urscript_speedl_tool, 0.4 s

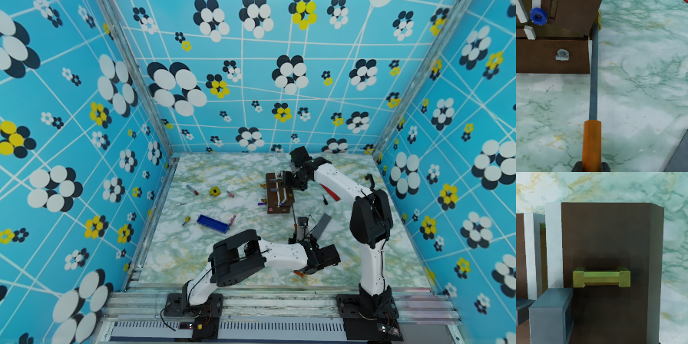R 126 770 565, -33 89 31, 94 33 4, 51. L 152 815 362, -4 53 84, 100 1 4, 12. Camera 883, -1 77 64, 100 1 0

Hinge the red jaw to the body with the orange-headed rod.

speedl(in_tool([0.000, 0.000, 0.000, -0.01, 0.00, 0.00]), a=5) # right
rq_move(224) # right
speedl(in_tool([0.016, -0.002, 0.024, 0.01, 0.02, -0.01]), a=5) # left
rq_move(255) # left
